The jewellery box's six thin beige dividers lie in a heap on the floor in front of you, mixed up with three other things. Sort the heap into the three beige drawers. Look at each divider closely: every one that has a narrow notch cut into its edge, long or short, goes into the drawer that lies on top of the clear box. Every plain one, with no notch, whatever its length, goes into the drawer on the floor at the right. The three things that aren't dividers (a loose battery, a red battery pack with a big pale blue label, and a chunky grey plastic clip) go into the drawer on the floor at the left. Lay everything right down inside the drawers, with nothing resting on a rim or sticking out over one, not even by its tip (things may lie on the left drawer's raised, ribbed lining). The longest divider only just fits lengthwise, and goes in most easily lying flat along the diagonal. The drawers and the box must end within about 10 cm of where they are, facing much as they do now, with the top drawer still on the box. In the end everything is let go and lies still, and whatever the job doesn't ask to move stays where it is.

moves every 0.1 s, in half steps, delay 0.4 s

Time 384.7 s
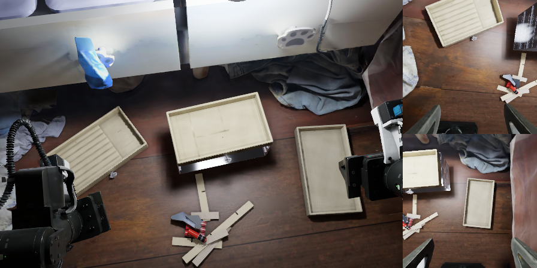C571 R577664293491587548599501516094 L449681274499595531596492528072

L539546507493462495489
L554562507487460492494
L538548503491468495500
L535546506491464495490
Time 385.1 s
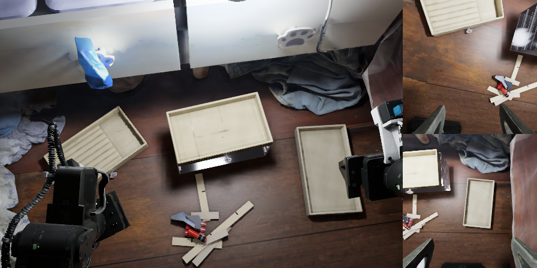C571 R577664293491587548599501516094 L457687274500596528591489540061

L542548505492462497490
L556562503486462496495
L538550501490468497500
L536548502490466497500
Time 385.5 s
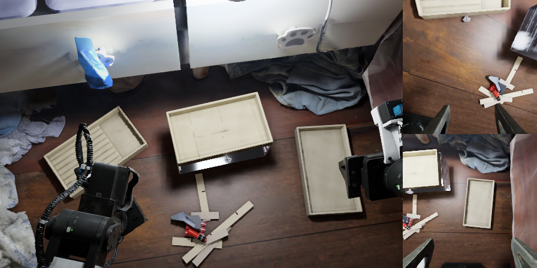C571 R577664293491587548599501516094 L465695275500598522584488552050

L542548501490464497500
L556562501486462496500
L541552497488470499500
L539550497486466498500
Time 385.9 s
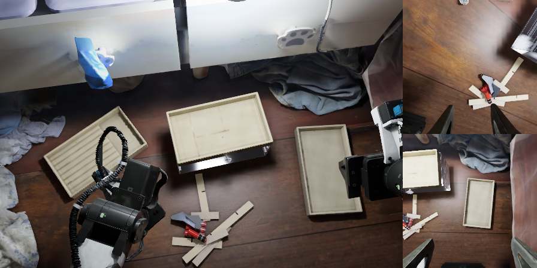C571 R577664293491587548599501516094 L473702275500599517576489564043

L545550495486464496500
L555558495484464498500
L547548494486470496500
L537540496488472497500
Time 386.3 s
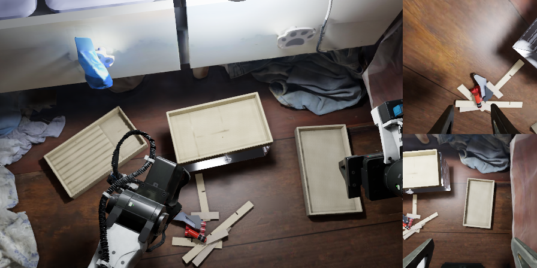C571 R577664293491587548599501516094 L481710277500599513567491574043

L529534497491474495500
L527534495490478497500
L523532493490482497500
L519528490490484499500
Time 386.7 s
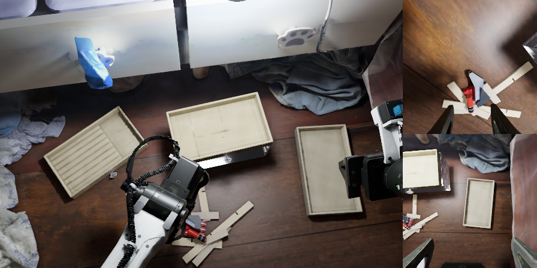C571 R577664293491587548599501516094 L488718277498600507556495582043

L515524490490486499500
L514524488490488501500
L512524485488488501500
L512524485488490501500
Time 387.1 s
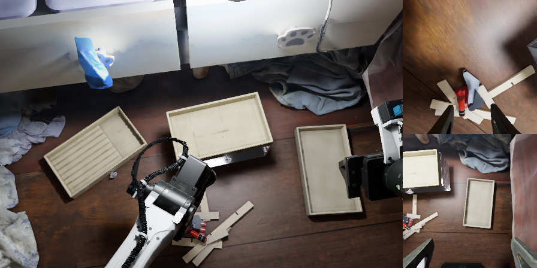C571 R577664293491587548599501516094 L491723278500600505548495587043

L508518485490492501500
L506514487490494499500
L504510486492494501500
L502510484490496501500
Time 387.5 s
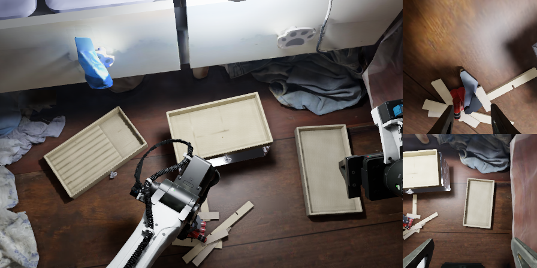C571 R577664293491587548599501516094 L493726278500600504544497590043

L500510484490496501500
L500510484490496501500
L500510484492496503500
L500510484490498503500
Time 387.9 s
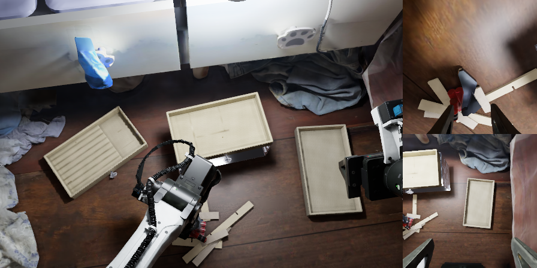C571 R577664293491587548599501516094 L494727278501600504542496591043

L498510484490498503500
L498510482490498503500
L500508482490498503500
L500508482490498501500
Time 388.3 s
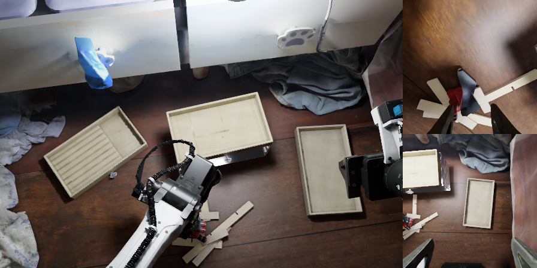C571 R577664293491587548599501516094 L494727279501600504541496591043

L500508484492498501500
L500508484492498503500
L498508482490498503500
L498508482490498503500
L498508482490498503500
L498508482490498503500
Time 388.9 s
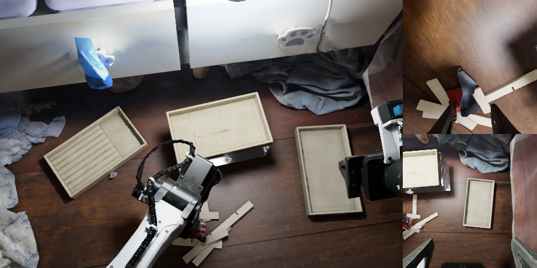C571 R577664293491587548599501516094 L494727279501600504541496591043

L498508482490498503500
L498508482490498503500
L498506482492498503500
L498502484492500501500
L496500485494500501500
L494500487494500503500
L493500489494500503500
L493500489494500503500
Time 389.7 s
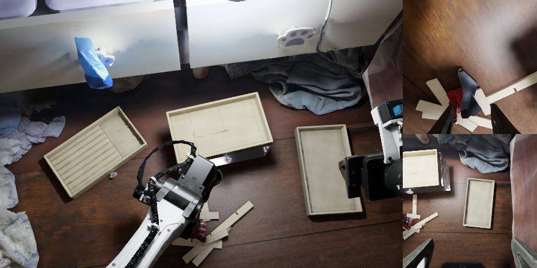C571 R577664293491587548599501516094 L494728278501600503541498591043

L493500489
L493498489
L495498491
L493510491
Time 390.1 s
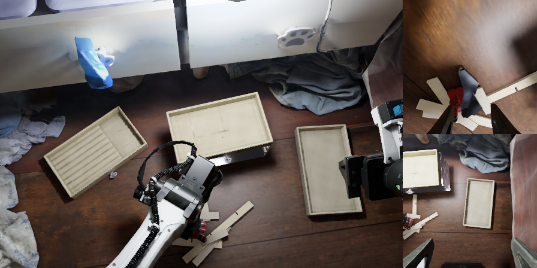C571 R577664293491587548599501516094 L494728278501600502541498591043

L495518491
L493520491
L495524491
L497524494
L498520498
L498520498
L498520500
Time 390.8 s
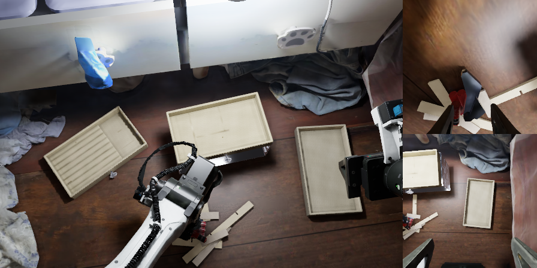C571 R577664293491587548599501516094 L494730277500600500541500591043

L498520498
L498520498
L498516498
L498514498
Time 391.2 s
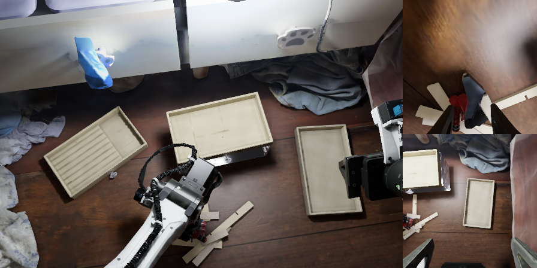C571 R577664293491587548599501516094 L494732277499600500541501591043

L498512498
L498510498
L498510498
L498508498
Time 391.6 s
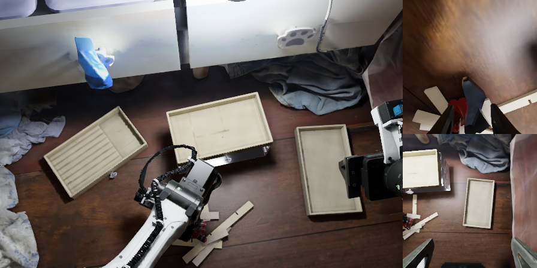C571 R577664293491587548599501516094 L494734277499600500541501591043

L499508496
L499506496
L498506498
L499506496
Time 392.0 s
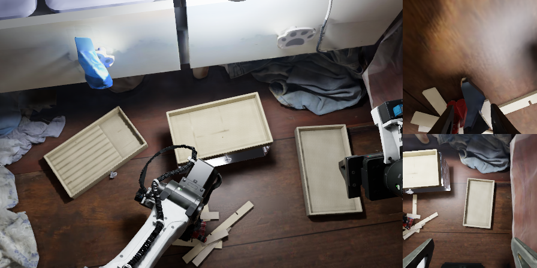C571 R577664293491587548599501516094 L494734277500600500541500591043

L497506496
L499506496
L497506496
L497506496
L497506496
L499506496
L498506498
L498504498
L498504498
L498504498
L498504498
L498504498
L498504498
L498504498
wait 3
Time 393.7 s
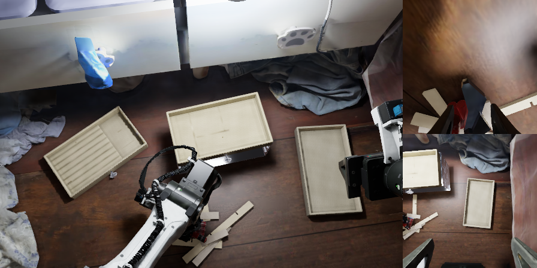C571 R577664293491587548599501516094 L494735277500600500541501591043

hold
L500500500500500500493
L500500500500500500493
L500500500500500500486
L500500500500500500486
L500500500500500500486
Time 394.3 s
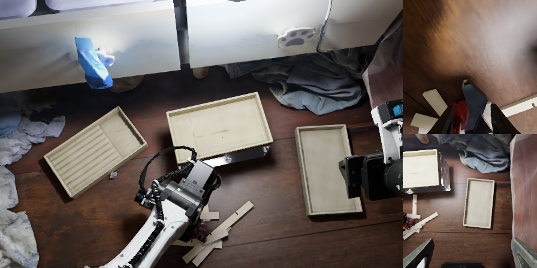C571 R577664293491587548599501516094 L494735277500600499541501591042

L500500500500500500486
L500500500500500500486
L500500500500500500493
L500500500500500500493
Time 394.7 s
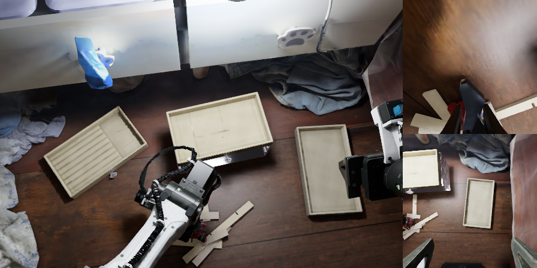C571 R577664293491587548599501516094 L494735277500600499541501591025

L500490500500500500493
L498480500
L500452500
L500424500
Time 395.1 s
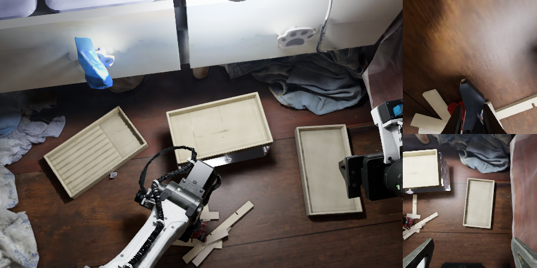C571 R577664293491587548599501516094 L494735277500600499541501591024

L500422502
L500430502
L497448496
L498456498
L500460502
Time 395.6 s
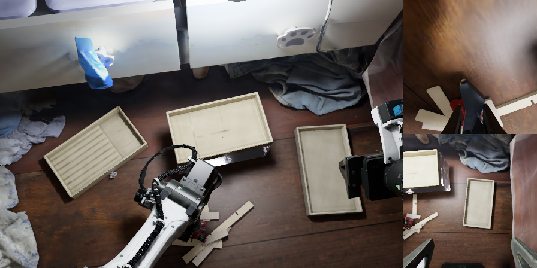C571 R577664293491587548599501516094 L494733277499600498541502591025

L501460506506500497490
L503460506506500497490
L503460506506500497490
L503460506506500497490
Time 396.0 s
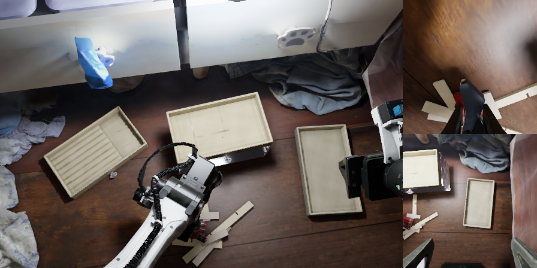C571 R577664293491587548599501516094 L493730276498600497541504591025

L503460506506500497490
L503460506506500497490
L503464506506500497490
L502478502
L498492498
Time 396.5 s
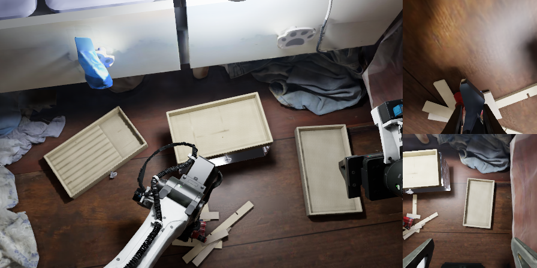C571 R577664293491587548599501516094 L493730276498600497541504591024

hold
hold
hold
hold
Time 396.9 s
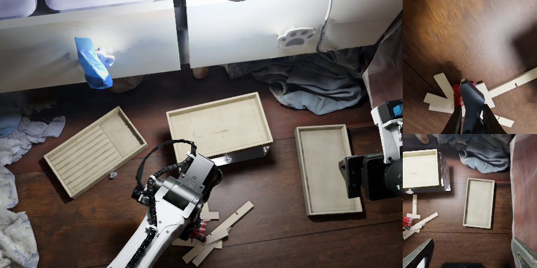C571 R577664293491587548599501516094 L494725277500600500541500591024

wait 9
L476492513500506500490
L450482526502512500490
L444476529502514500490
L429476536504516500490
L429478540504522500490
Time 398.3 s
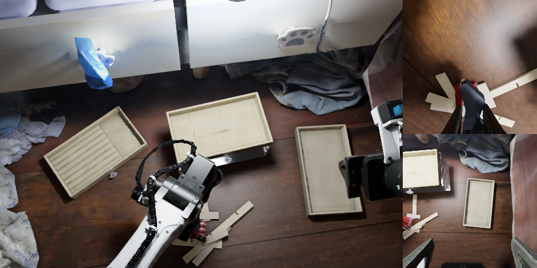C571 R577664293491587548599501516094 L494725276500600500541500591024

L420482543504524502490
L435486536504522502490
L435490534504524502490
L431494536501526504490
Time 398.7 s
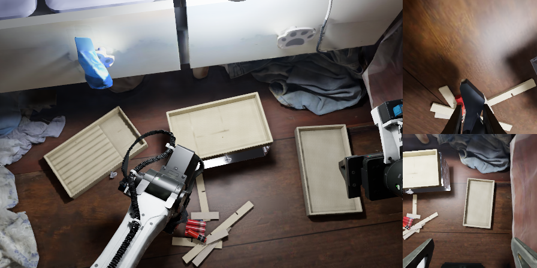C571 R577664293491587548599501516094 L485723281500600500544500590024

L418494544503524504490
L433496538501522504490
L433504534499522506490
L431510536497524506490
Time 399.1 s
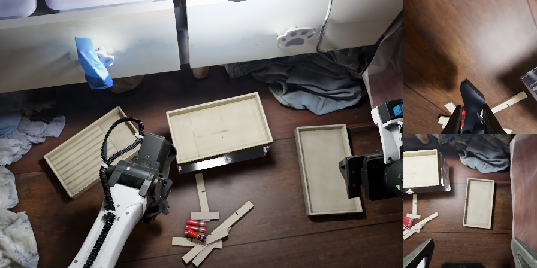C571 R577664293491587548599501516094 L475721286501600502551498586024

L416514542497524506490
L429514534497520506490
L431512534497522506490
L431512536497524506490
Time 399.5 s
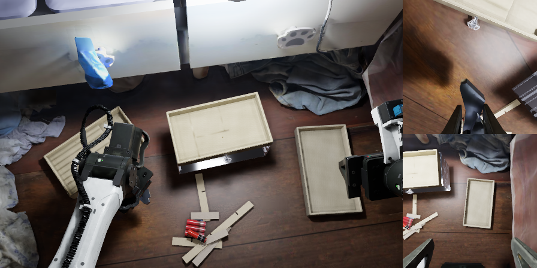C571 R577664293491587548599501516094 L464719292501600506557495582024

L416510544497524506490
L429514534497520506490
L430516532495522505490
L429516534495524505490
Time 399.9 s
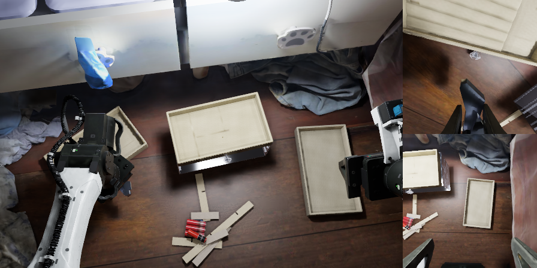C571 R577664293491587548599501516094 L454719297500600507563494577024

L416514544497524506490
L428516531496520503490
L432530528496522503490
L438542527496522503490
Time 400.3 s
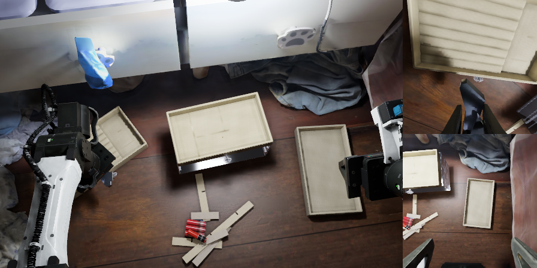C571 R577664293491587548599501516094 L443718303500600508569494572024

L438550529496522503490
L444548527498518502490
L461548523500516502490
L477546521502512502490
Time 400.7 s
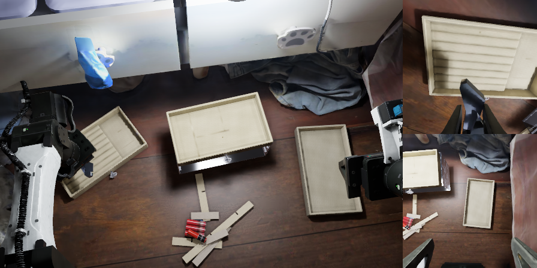C571 R577664293491587548599501517094 L432718309498600510574495567024

L485546522504510502490
L488550519502506502490
L488554513
L491560507
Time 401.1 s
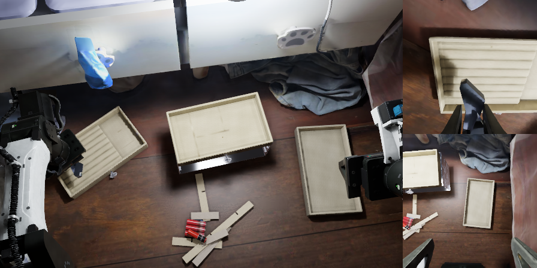C571 R577664293491587548599501517094 L426723310499600507579497561024

L492560503
L492556503
L491550505
L491548505
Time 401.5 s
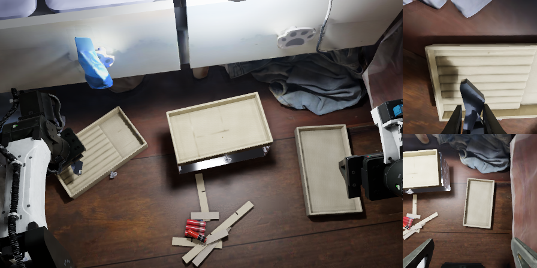C571 R577664293491587548599501517094 L425725312498600509580496560024

L491544505498504502514
L492544501498504500514
L492542501498504500510
L492540501
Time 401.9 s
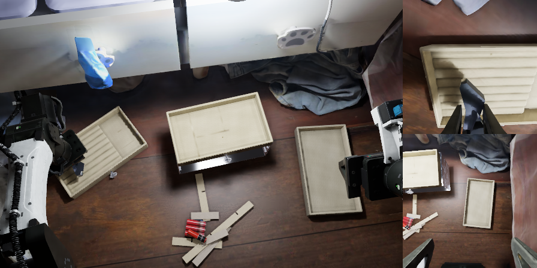C571 R577664293491587548599501517094 L425727312498600509580496559024

L492536503
L492536503
L492536501
L492536501
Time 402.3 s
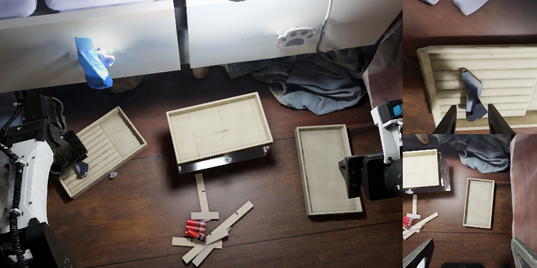C571 R577664293491587548599501517094 L425728312498600509581496559037

L492536501
L492536501
L492536501
L492536501
L492532499
L494522499
L496508501
hold
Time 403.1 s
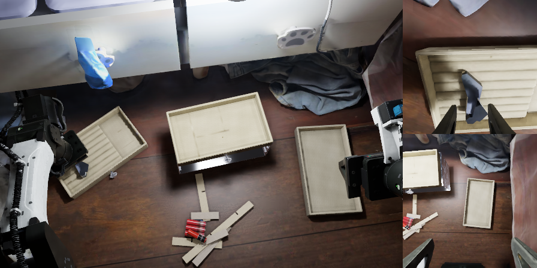C571 R577664293491587548599501517094 L425729312498600509581496558037

hold
hold
L500470502500498500500
L500438502498496500500
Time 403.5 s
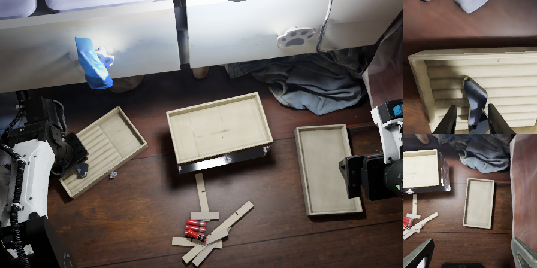C571 R577664293491587548599501517094 L424733312498600508581497558037

L521426491500492500500
L546424473498488500500
L566436452494486497500
L583440444496484498500
L590450442498484500500
L588464440498482500500
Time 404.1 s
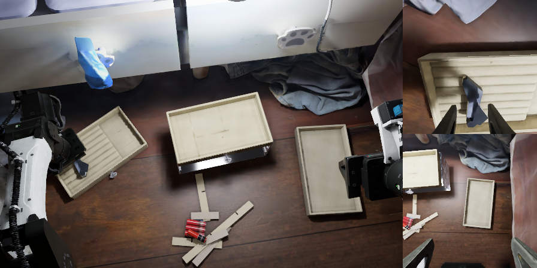C571 R577664293491587548599501517094 L424729313498600509581496559037

L564472455500484500500
L561474461502482500495
L565472464504482500495
L576472457506482501500
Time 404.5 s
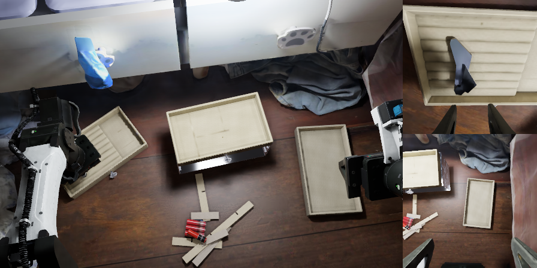C571 R577664293491587548599501517094 L436725306500600505578497563037

L564470472508486503500
L560470473510484503500
L562474471508480503500
L572478458506480503500
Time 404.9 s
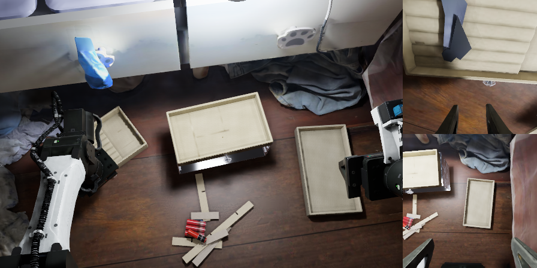C571 R577664293491587548599501517094 L446726298500600501574499567032

L558474471508484503500
L556474471508482503500
L558476469508480501500
L570480458506480501500
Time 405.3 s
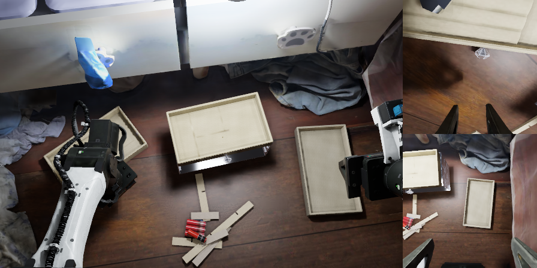C571 R577664293491587548599501517094 L457726292500600500571500570032

L558478467508484501500
L558478467508482501500
L561478465508480501500
L570480456506478501500
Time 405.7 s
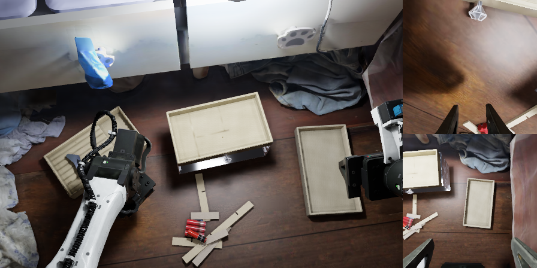C571 R577664293491587548599501517094 L467726287500600499567500574032

L557480465506482501500
L554480466506480501500
L559482463504480500500
L564482457504480500500
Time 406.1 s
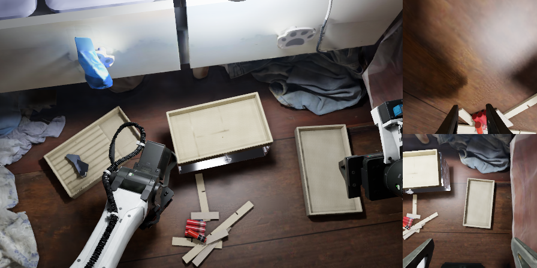C571 R577664293491587548599501517094 L477727281500600499564501577032

L557482461504484500500
L542490467504482499500
L531496474504482499500
L527500475502484498500
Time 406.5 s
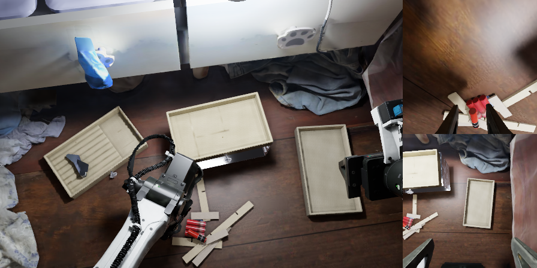C571 R577664293491587548599501517094 L488727276500600499560501580032

L529498479504488499500
L524498483502488498500
L520500482502490500500
L518500482500492500500
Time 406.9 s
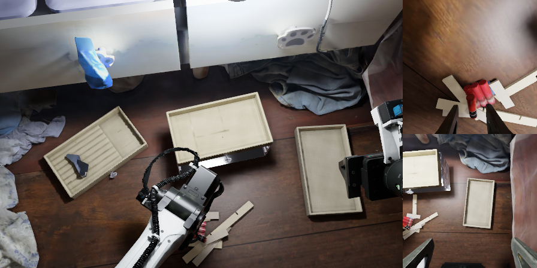C571 R577664293491587548599501517094 L495728271499600499555502583032

L516502482500492500500
L514504482498494502500
L510506483498494502500
L506506485
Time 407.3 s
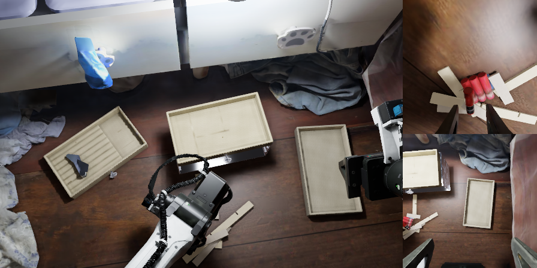C571 R577664293491587548599501517094 L498729270500600500552500585032

L504504486
L501504488
L501502488
L502502486
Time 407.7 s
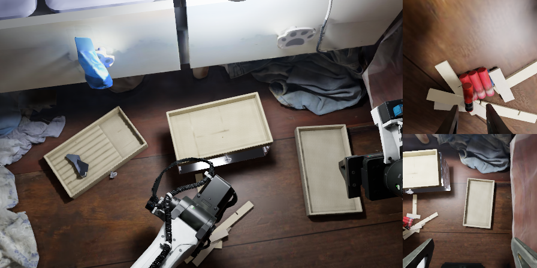C571 R577664293491587548599501517094 L500729269501600501551499586032

L500502486
L500500486
L500500486
L500500486
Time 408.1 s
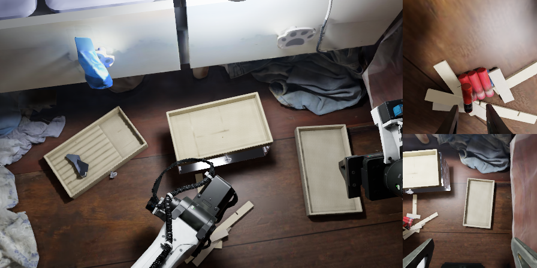C571 R577664293491587548599501517094 L500730269501600501550499587032

L500500486
L500500486
L499500488
L499498490
L497498494
L497498494
L497498494
L497498494
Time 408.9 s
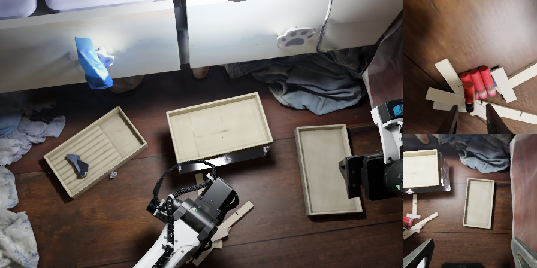C571 R577664293491587548599501517094 L501730268501600500550499587032

L497498494
L497498494
L497498494
L497498496
L497498496
L497498496
L497498496
L497498496
L497498496
L499502494498498502500
L503504494498496502500
L503510494
L502516496
L500518498
L501518504
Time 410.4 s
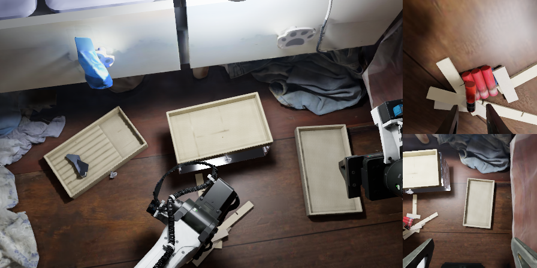C571 R577664293491587548599501517094 L501730268500600500549500587032

L505520507
L507520509
L507520511
L508518513504500497500
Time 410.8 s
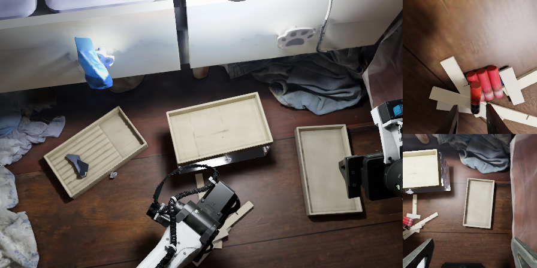C571 R577664293491587548599501517094 L500731266499600498548502588032

L510516513504500497500
L510512515505500495500
L510508513504500497500
L508506513504500497500
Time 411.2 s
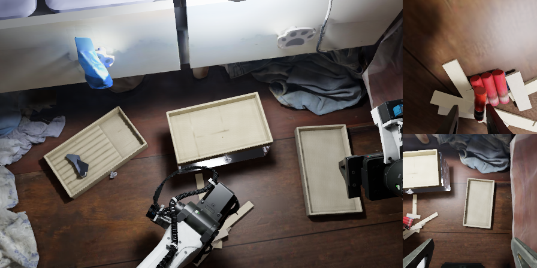C571 R577664293491587548599501517094 L500734265498600497548503588032

L508506513504500497500
L508506513504500497500
L508506513504500497500
L508506513
